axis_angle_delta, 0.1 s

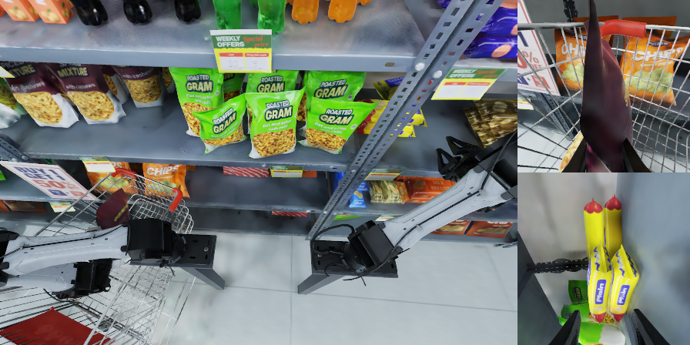R 324 -535 75, 97 20 -13, -13 -1 -99, 49. L 87 532 -178, 93 24 -28, 22 -97 -8, 30. Camera -139 3 651, 51 2 -86, 5 -100 0

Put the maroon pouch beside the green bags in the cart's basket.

right position: 0.0 0.0 0.0; rotation: 0.08 0.90 -0.43 0.1; gripper: 4.8
left position: 1.3 -3.3 1.2; rotation: -0.84 -0.54 0.06 14.1; gripper: 2.0
